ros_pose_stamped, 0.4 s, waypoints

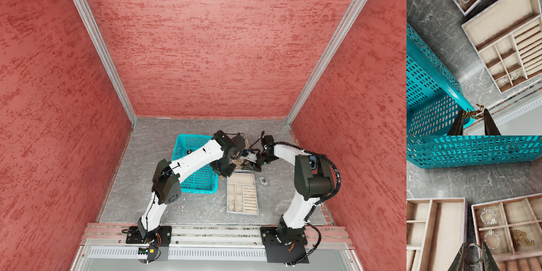R 323 -162 63, 0 71 -70, 99 -8 -9, 21. L 227 -32 156, -6 -8 -99, -57 -81 10, 25. Camera -122 62 880, 63 0 -77, 1 -100 0
right_pose: {position: {x: 0.3226, y: -0.1615, z: 0.0634}, orientation: {x: -0.691, y: -0.612, z: -0.253, w: 0.290}}
right_gripper: {position: 0.0207}
left_pose: {position: {x: 0.2272, y: -0.0318, z: 0.1564}, orientation: {x: 0.952, y: -0.302, z: -0.016, w: 0.048}}
left_gripper: {position: 0.0246}

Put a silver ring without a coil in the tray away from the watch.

right_pose: {position: {x: 0.3834, y: -0.1509, z: 0.0643}, orientation: {x: -0.669, y: -0.672, z: -0.212, w: 0.238}}
right_gripper: {position: 0.0166}
left_pose: {position: {x: 0.1820, y: -0.0976, z: 0.1002}, orientation: {x: 0.977, y: -0.205, z: -0.011, w: 0.065}}
left_gripper: {position: 0.0184}
